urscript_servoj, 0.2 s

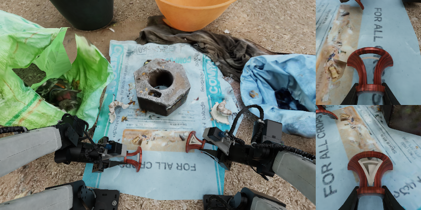R joints -17 72 16 -26 -51 -78, 182 -148 36, 31 72 -62, 91 -41 -3, 35. L joints 14 81 21 -46 50 107, 132 130 35, 1 -79 -62, -100 -5 4, 35. Camera 53 -2 571, 47 4 -88, 4 -100 -2
servoj([-0.2939, 1.2526, 0.2801, -0.4541, -0.8923, -1.3570]) # right
rq_move(161) # right
servoj([0.2418, 1.4195, 0.3685, -0.7949, 0.8726, 1.8742]) # left
rq_move(160) # left

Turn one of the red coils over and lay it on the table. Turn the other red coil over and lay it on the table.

servoj([-0.2951, 1.2980, 0.2594, -0.3700, -0.8931, -1.3587]) # right
rq_move(173) # right
servoj([0.2410, 1.4597, 0.3498, -0.7120, 0.8763, 1.8749]) # left
rq_move(172) # left
